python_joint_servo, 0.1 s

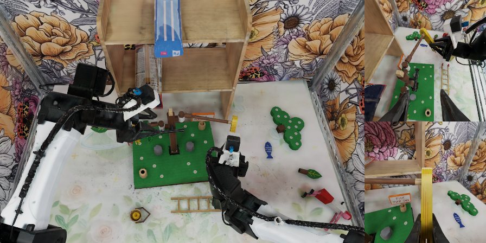R joints 47 83 42 27 59 10, 356 -139 224, 97 -23 -12, -23 -97 4, 14. L joints -15 104 118 -73 49 50, 354 75 335, 14 -82 -56, -99 -17 0, 45. Camera -8 14 926, 53 -2 -85, -2 -100 1
right.servo_j([0.817, 1.447, 0.731, 0.463, 1.023, 0.178])
right.gripper.move(0.014)
left.servo_j([-0.264, 1.811, 2.064, -1.267, 0.856, 0.874])
left.gripper.move(0.045)

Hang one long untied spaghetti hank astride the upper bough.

right.servo_j([0.830, 1.472, 0.759, 0.443, 1.045, 0.204])
right.gripper.move(0.009)
left.gripper.move(0.046)
